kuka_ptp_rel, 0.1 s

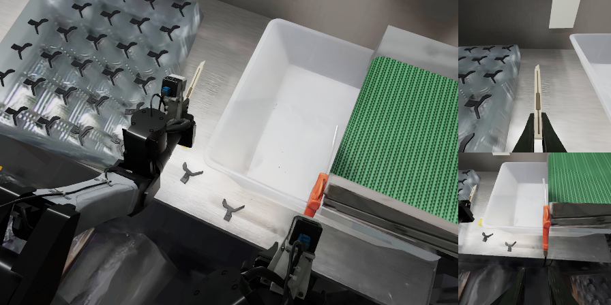R joints 57 70 69 -56 39 44, 245 -44 254, 76 2 -65, 2 -100 -1, 29. L joints -1 104 44 40 -6 0, 484 242 110, 93 9 -34, 8 -100 -3, 10. Camera 151 0 781, 36 15 -92, 38 -93 0

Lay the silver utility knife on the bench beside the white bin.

R: PTP_REL {A1 0.09, A2 0.12, A3 0.00, A4 0.01, A5 0.19, A6 0.16}
R: GRIP(30.2)
L: PTP_REL {A1 0.09, A2 1.91, A3 2.37, A4 -1.08, A5 0.44, A6 -0.07}
L: GRIP(3.8)
